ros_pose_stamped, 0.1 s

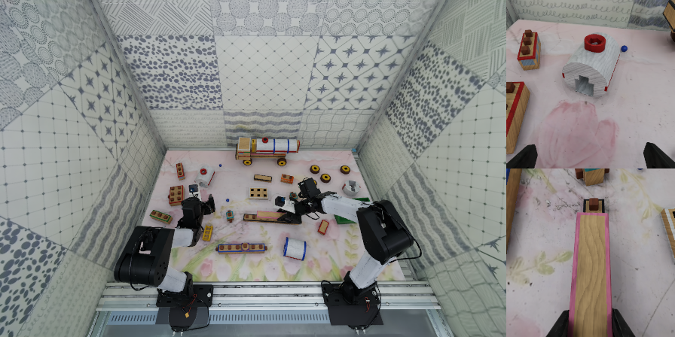R 294 -66 57, 4 73 -69, 100 -7 -1, 31. L 375 293 77, 90 8 -42, 11 -99 4, 87. Camera -112 59 894, 63 -1 -78, -1 -100 0
right_pose: {position: {x: 0.2945, y: -0.0660, z: 0.0570}, orientation: {x: -0.673, y: -0.625, z: -0.285, w: 0.275}}
right_gripper: {position: 0.0310}
left_pose: {position: {x: 0.3746, y: 0.2926, z: 0.0772}, orientation: {x: -0.842, y: -0.056, z: -0.536, w: 0.011}}
left_gripper: {position: 0.0874}

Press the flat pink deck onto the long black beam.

right_pose: {position: {x: 0.2951, y: -0.0664, z: 0.0510}, orientation: {x: -0.662, y: -0.629, z: -0.296, w: 0.281}}
right_gripper: {position: 0.0000}
left_pose: {position: {x: 0.3746, y: 0.2926, z: 0.0773}, orientation: {x: -0.842, y: -0.056, z: -0.536, w: 0.012}}
